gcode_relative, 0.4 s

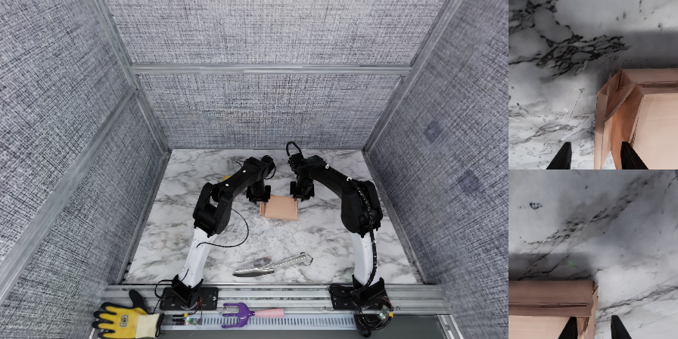R 386 -133 47, 1 1 -100, -12 -99 -1, 26. L 370 43 45, -4 -11 -99, -10 -99 12, 38. Camera -124 72 881, 64 0 -77, 0 -100 0

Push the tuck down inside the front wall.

T1 G91 G1 X-0.2 Y-0.5 Z-0.1 A-0.5 B0.0 C0.0 S24.7
T2 G91 G1 X-2.1 Y0.1 Z1.8 A0.5 B0.0 C0.2 S38.0
